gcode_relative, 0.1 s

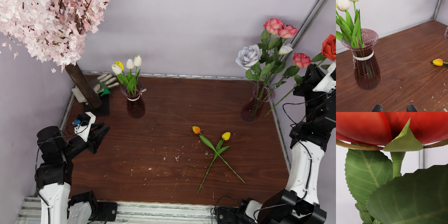R 402 -453 470, 97 -8 23, -7 -100 -7, 3. L 253 246 283, 78 -57 -27, -58 -81 2, 25. Camera -91 4 959, 53 1 -85, 4 -100 1

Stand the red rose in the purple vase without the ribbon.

T1 G91 G1 X2.1 Y-2.0 Z1.9 A-0.1 B-0.5 C0.0 S0.0
T2 G91 G1 X0.0 Y0.0 Z0.0 A0.0 B0.0 C0.0 S26.0
